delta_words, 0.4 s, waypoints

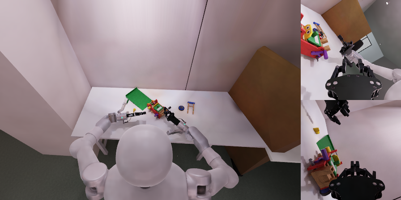R 106 966 656, -75 -22 63, 31 -95 4, 5. L -63 956 646, 99 -14 9, -7 -84 -53, 32. Camera 1109, -1 78 63, 100 1 0

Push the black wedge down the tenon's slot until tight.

R left 47 up 4 near 19 tipaway 17 ccw 12 tipright 14 close 5 L down 1 tipaway 0 open 1
